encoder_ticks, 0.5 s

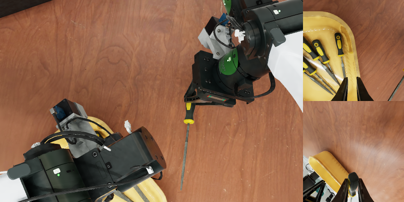R joints 27 127 111 -73 -31 18, 354 -34 95, -22 46 -86, 8 -87 -49, 16. L joints -52 87 61 -47 -15 -95, 230 78 102, 36 -6 -93, 64 -71 29, 14. Camera 144 0 756, 28 5 -96, 18 -98 0
2352,3496,3314,1222,1699,2256,16,1451,3040,2739,1509,1878,971,14

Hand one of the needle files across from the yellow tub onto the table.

2264,3504,3270,1275,1717,2206,0,1439,3138,2708,1569,1848,875,15
